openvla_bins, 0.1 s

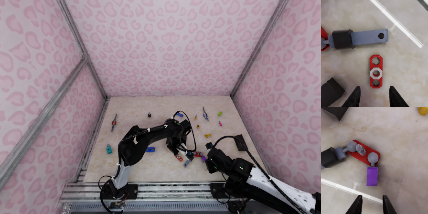R 286 323 793, -15 21 97, 95 -24 20, 28. L 109 282 832, 18 78 60, -75 51 -43, 41. Camera 872, -1 -66 -75

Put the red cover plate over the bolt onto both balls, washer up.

128 128 128 128 128 128 76 128 131 130 128 128 128 116
